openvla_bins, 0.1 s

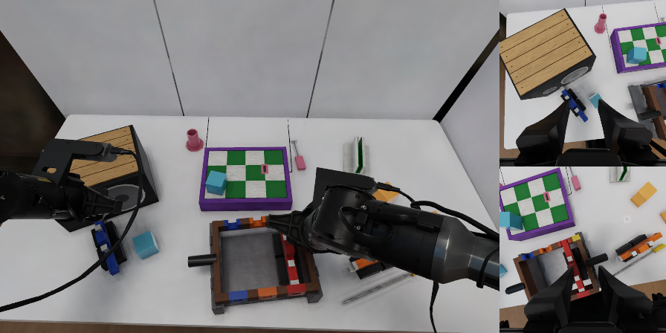R 113 122 513, 5 30 95, 98 19 -11, 43. L -282 67 522, 7 18 98, 99 11 -9, 49. Camera 637, 0 -61 -79

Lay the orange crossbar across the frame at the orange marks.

135 127 130 127 136 139 112 128 128 128 128 128 128 128
